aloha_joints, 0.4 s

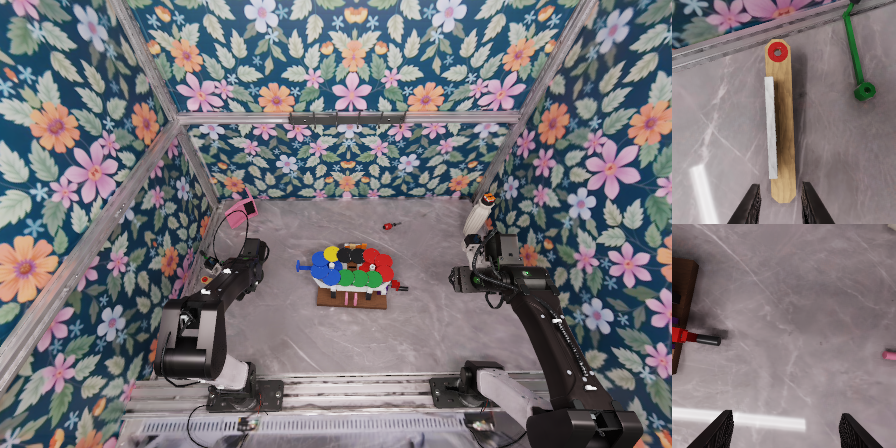R joints -2 58 58 -59 -4 -3, 251 -303 189, 49 4 -87, 5 -100 -2, 65. L joints -2 85 49 -37 -36 -67, 294 390 78, 24 58 -78, 93 -37 1, 27. Camera -119 62 883, 64 -1 -77, -1 -100 0
[-0.038, 1.491, 0.854, -0.649, -0.622, -1.166, 0.29, -0.040, 1.010, 1.018, -1.038, -0.075, -0.058, 0.69]

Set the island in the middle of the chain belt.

[-0.020, 1.491, 0.853, -0.622, -0.737, -1.166, 0.30, -0.041, 1.007, 1.027, -1.029, -0.067, -0.054, 0.69]
